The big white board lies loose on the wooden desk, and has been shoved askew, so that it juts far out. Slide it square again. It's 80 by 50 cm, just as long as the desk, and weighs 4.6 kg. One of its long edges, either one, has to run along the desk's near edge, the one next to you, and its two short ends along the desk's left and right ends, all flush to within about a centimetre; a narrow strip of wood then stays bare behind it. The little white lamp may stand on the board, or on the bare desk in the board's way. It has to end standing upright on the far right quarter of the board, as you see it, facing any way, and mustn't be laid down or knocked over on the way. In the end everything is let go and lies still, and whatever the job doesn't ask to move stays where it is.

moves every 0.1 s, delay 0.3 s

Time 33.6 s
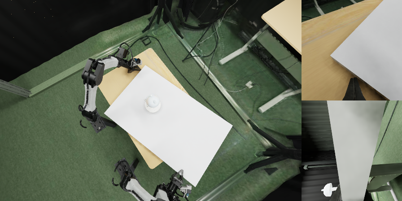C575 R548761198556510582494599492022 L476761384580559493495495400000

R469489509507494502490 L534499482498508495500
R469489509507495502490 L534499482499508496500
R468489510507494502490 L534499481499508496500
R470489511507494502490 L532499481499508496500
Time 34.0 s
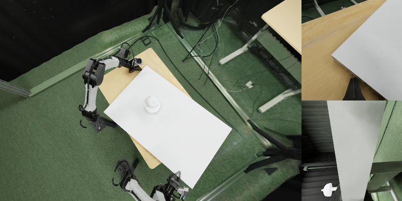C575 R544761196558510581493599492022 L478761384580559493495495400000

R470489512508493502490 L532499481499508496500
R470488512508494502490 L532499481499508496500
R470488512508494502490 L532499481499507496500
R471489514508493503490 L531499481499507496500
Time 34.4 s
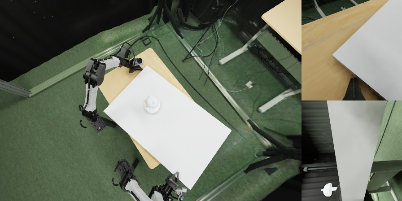C575 R541761195560510580493599492022 L479761384580559493495495400000

R474489514508493503490 L531499481499507496500
R477489513508493502490 L530499480498508496500
R477488514508493502490 L530499480499508496500
R477488514508493502490 L530499480499508496500
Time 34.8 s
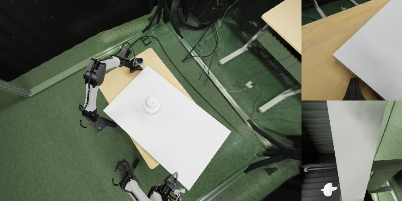C575 R540761195561510579493599493022 L480761385580559493495495400000

R476489514508493503490 L530499481499508496500
R477489514508493503490 L530499481499508496500
R477489514508493503490 L530499481499508496500
R475489513508494503490 L530497471498510494500
R474490512508494503490 L530496460496511493500
R471490510508495504490 L533497460496511493500
R469490509508496504490 L535497460495511494500
R467490508509497504490 L537497460494512495500
R466490508509498504490 L540497459494512496500
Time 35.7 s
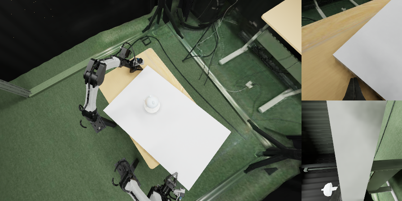C575 R539761195561510579493599493022 L480761385581558494495496400000

R466490507509499505490 L542497459494512496500
R467491507509500505490 L543497459494512496500
R471491510509499505490 L541497459494512495500
R474491510509499505490 L540497460494512495500
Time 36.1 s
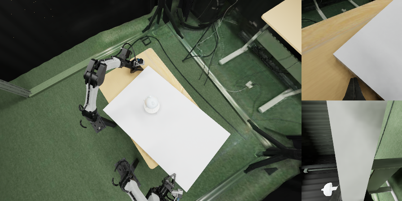C575 R536761193563510577493599493022 L481761384581558494495496400000

R476491508509500506490 L539497460493513495500
R475492507509501506490 L540497460493513495500
R476492509509500506490 L539497460493513495500
R477493509508501506490 L538498460493512495500
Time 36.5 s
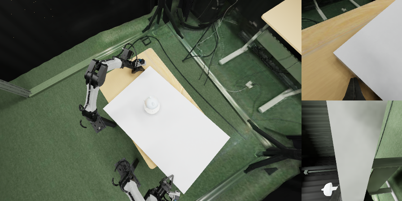C575 R532761191565510575493599493022 L484761383581559494495497400000

R478493508508501506490 L537498460493512495500
R479493509508501506490 L536498461493512495500
R481493510508500507490 L535498461493512495500
R482493511508500506490 L534499462493512495500
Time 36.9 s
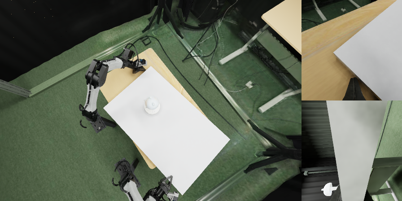C575 R531761189566510574493599493022 L486761383580559494495497400000

R483493512508499506490 L533499462494512495500
R485493511508500506490 L533499462494512495500
R485493511508500507490 L533499462494512495500
R485493511508500506490 L533499462493512495500
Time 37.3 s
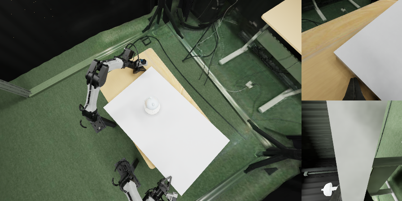C575 R529761189567510573492599493022 L486761383580559494495496400000

R485493511508500506490 L533499462493512495500
R494496505503501505490 L523498474498507497500
R502499500499503503490 L513498486503502499500
R504500498498503503490 L512498489504501499500
R503500498498503503537 L508495494503501499500
R501500500499503504537 L503494499
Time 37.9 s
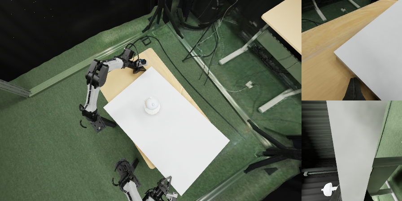C575 R529761189567510573492599493022 L486761383580559494495497400000

R501498497499502502525 L498480498501500497514
R500496495 L494466497500499494509
R499495496 L494466496500499494506
R505494490498500497500 L493454494501499490514
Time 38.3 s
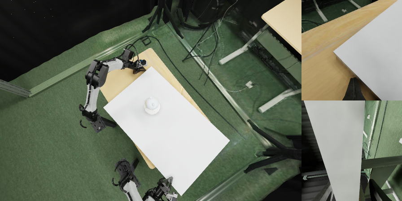C575 R530762188569514571487599493057 L486761383581559495495499400001

R509492486498500497500 L490444495503497485516
R513492481498501496500 L487437492503497482509
R518492475498502496500 L486440491506498478519
R521492472499502497500 L482446493508497476519
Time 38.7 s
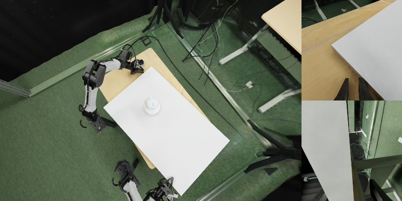C575 R532763187568515572485599494058 L481758379582558494498493400020

R524494470 L478454492509497476509
R523497470501502499500 L477457490510498476520
R520501473503502501500 L479455489512500476520
R519502474504502502500 L478453488514501475510
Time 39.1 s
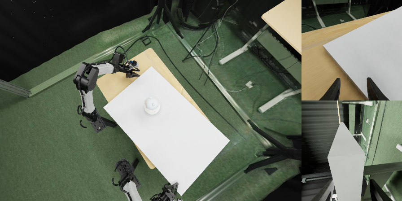C575 R540762178570515570488599491058 L473750370589545493499486401043

R512501482504501503500 L486455496515501480500
R514500483503500503496 L484456494516502481520
R517501485503499504500 L481457490516502482520
R522503482502499504500 L474459483515503482510
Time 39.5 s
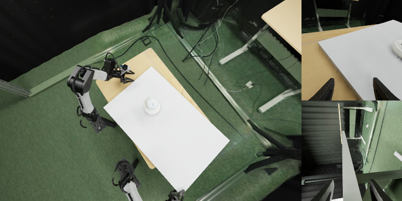C575 R549761168571514568490599490058 L464747361596529495500482402062

R515503488502499503500 L480464490515502486500
R513504502502495506488 L482464491517503487512
R515505514501491508488 L481465488517503488512
R518504524500486509483 L485470491515502491507
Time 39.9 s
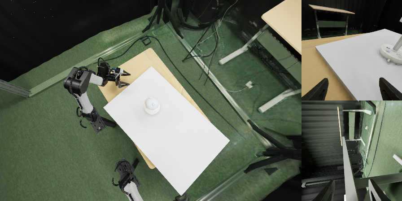C575 R558761161572516568488599490055 L457742355599515495497483401082

R514504531500484510489 L491473498515501493500
R508506534501483512484 L498475504515501495500
R503508535503482514489 L499479505513500497500
R495507526504487511494 L499483506511499498500
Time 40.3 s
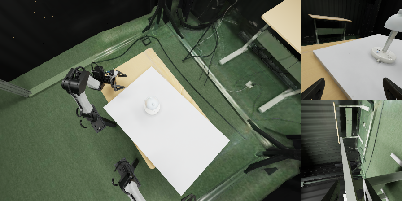C575 R567761162565521573484598486036 L451739350600507493494487401093

R491504526504487510493 L499484506510498498500
R488502525505488510493 L499486507509498498500
R494500523504488508500 L499487507509498498500
R493499523504489507500 L499487507509498499500
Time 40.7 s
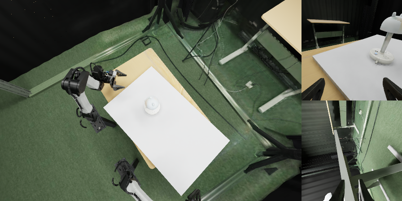C575 R573762169550527582479596481021 L451736349599505491491491401093

R491498521505491506500 L498488507509497499500
R490498517505493505500 L498489507508497499500
R491498514505494505500 L498489507508497499500
R492498514505494505500 L499489507508497499500
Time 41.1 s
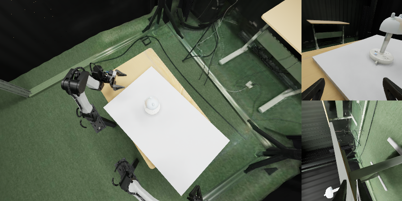C575 R574763175539530587477595478017 L451736349599504490491491401093

R493498514504494504500 L499489506508497499500
R493498515504494505500 L499488506508497499500
R492497512504496504500 L499488507509497499500
R492497508504498504500 L499488507509497499500
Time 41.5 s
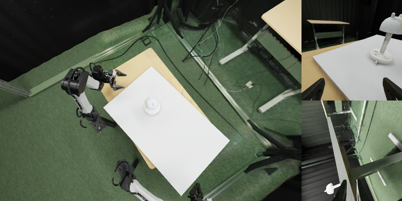C575 R575763178533530590476594477017 L451736349599504490491491401093

R492497505504499504500 L499488508509497499500
R493498504504500503500 L499488508509497499500
R493498503504500503500 L499488508509497499500
R493498503504500502500 L499488508509497499500
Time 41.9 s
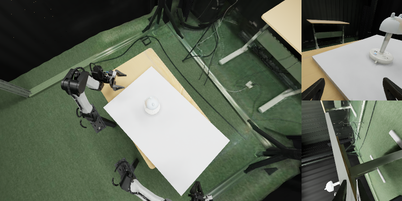C575 R575763180529530591476594477017 L451736349599504490491491401093

R494498503504500502500 L499488508509497499500
R494498503504500503500 L499489507508498499500
R494498503504500503500 L500492506507498499500
R494498503504500503500 L500495506505498499500
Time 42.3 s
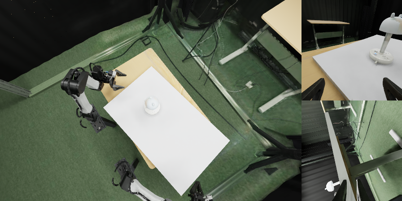C575 R574763180529530591476594477016 L451735349599504491491492401093

R494498503504500502500 L500496505504498499500
R494498503504500502500 L500498505503498500500
R494498503504500502500 L500500504
R494498503504500503500 L500501504
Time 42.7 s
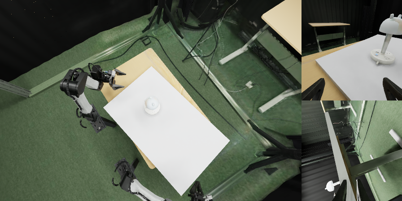C575 R574763180529530591475594477016 L450733349600504491491497400093

R494498503504500503500 L500501504
R494498503504500503500 L501501504
R494498503504500502500 L500501504
R494498503504500502500 L500501504
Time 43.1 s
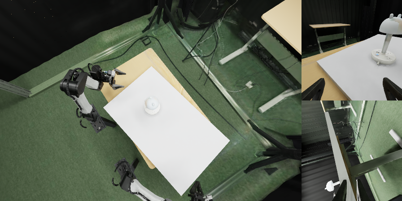C575 R574763180529530591475594477016 L450732350600503492492499400093

R495498503504500502500 L500501504
R495498503504500502500 L501501504
R495498502504500503500 L501501504
R495498503504500503500 L500501504
R494498503504500502500 L500501504
R494498503504500502500 L501501504
R494498503504500503500 L501501504
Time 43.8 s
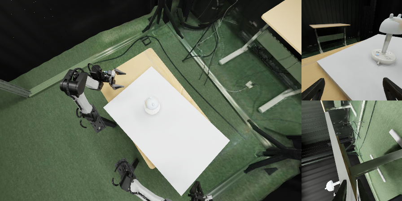C575 R574763180528530591475594477016 L450732350600503492492500400093

R491498506504500503500 L501501503
R489498509504500503500 L501501504
R486499512504500504500 L501501504
R488496512503500503500 L500501504
R492489511502499501500 L501501504
R496483509502499500500 L501501503
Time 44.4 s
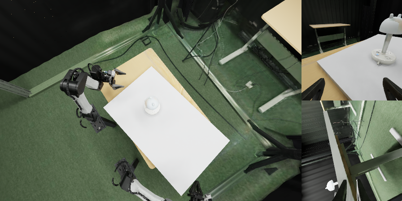C575 R573765181527529592473594478016 L450732350600503492492499400093

R493480512502498503500 L501501503
R489481517503496506500 L501501504
R478481527504496510500 L500501504
R468481536506495513500 L501501503
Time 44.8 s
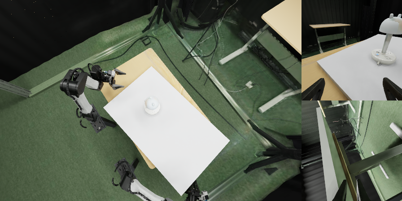C575 R570768183526529592469593480016 L450732350600503492492499400093

R463481539506496514500 L501501503
R462481540507496515500 L501501504
R465481540507497512500 L500501504
R469479538507498509500 L500501504
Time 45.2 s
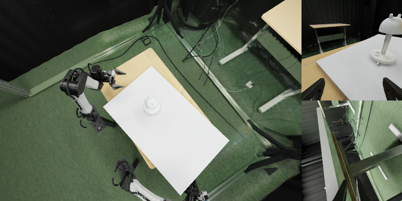C575 R567768184527530592470593479016 L450732350600503492492499400093

R469478538507498508500 L501501504
R470478538507498508500 L501501503
R470477538508498507500 L501501503
R470477538508498507500 L501501503
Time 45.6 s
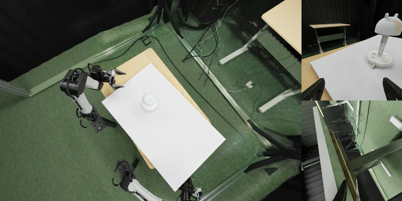C575 R560769189527530592465592480016 L450732350600503492492499400093

R469476538509497507500 L501501503
R469476538510497507500 L500501504
R468475538510497507500 L500501503
R467475538511498507500 L500500502
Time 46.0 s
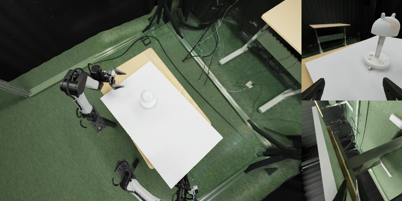C575 R554769193528531591465591479016 L450732350600503492492500400093

R467474538511498507500 L500500502
R466473539512497508500 L501500502
R472473535512497508500 L501500502
R472474533513497507500 L500500502
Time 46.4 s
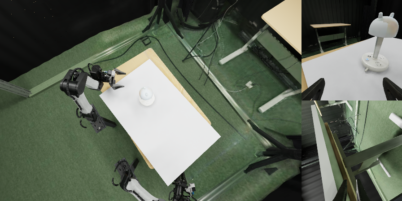C575 R550769196529532590466592478016 L450733350600504492492499400093

R473474532513498507500
R472473532513498506500
R473474531513498508500
R473474531514497508500
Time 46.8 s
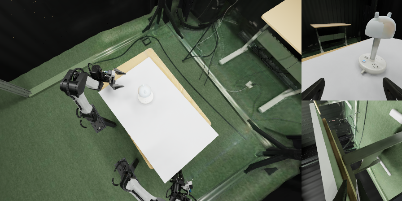C575 R546769199528533590466591478016 L450733350600504493493499400093

R473473531514498508500
R472473531514498507500
R470473533514497508500
R470474533515497509500
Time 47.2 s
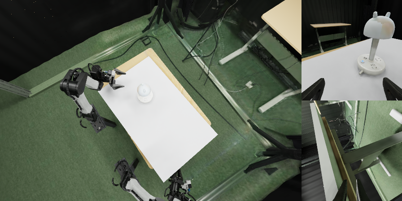C575 R544769200529533590467592477016 L450733350600504493493499400093

R473474531515497509500
R475474529515497508500
R477474528514497508500
R477474527514497508500
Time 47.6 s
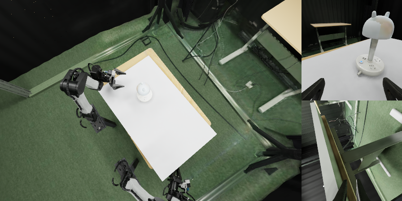C575 R542768202529533590467592477016 L450733350600504493493498400093

R477474527514497508500
R477474527514497508500
R477474527514497508500
R477474527514497508500
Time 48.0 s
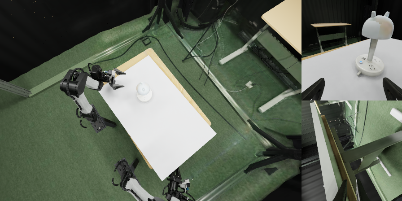C575 R542768202529533590467592477016 L450733350600504493493498400093

R483477521512498504500
R489481515509500500500
R494484509506501496500
R500487504504502492500
R505486500504501494500
R509484497505500496500
R514482495505500496500
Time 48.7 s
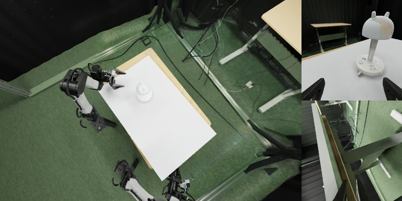C575 R542769202531532589469592477016 L450733351600504493493499400093

R510484496505500497500
R505484501506500499500
R504483503507500501500
R504483506507500501500
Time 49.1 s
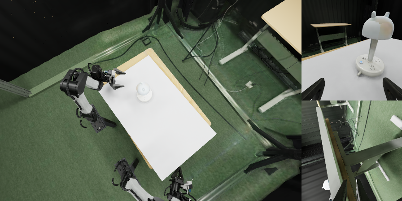C575 R546767200533533589473593476016 L450733351600504493493499400093

R503483509507500501500
R499485510507500501500
R498485508506500499500
R498485505506501498500
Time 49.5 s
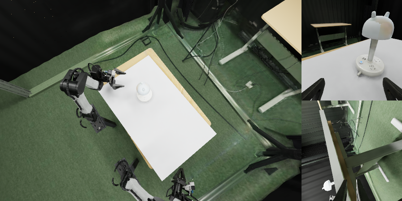C575 R549766200533533589473593476016 L450733351600504493493499400093

R498485504505501498500
R497485504505500497500
R497485504505500497500
R497485504505500497500
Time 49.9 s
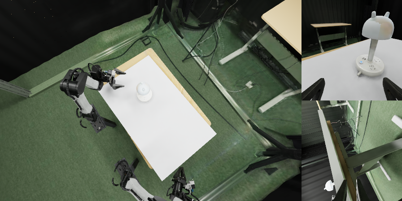C575 R549766201532533589470592477016 L450733351600504493493499400094

R497485504505500497500
R497485504505500497500
R497485504505500497500
R497485504505500496500
R498485503505500496500
R500486502503500496500
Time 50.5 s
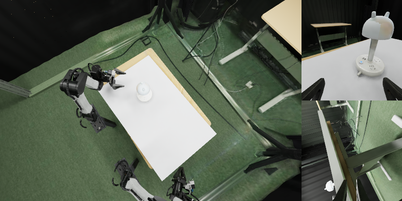C575 R549766201532533589469592477016 L450733351600504493493499400094

R502487501502500496500
R501488501502500496500
R501488501502500497500
R501489501501500497500
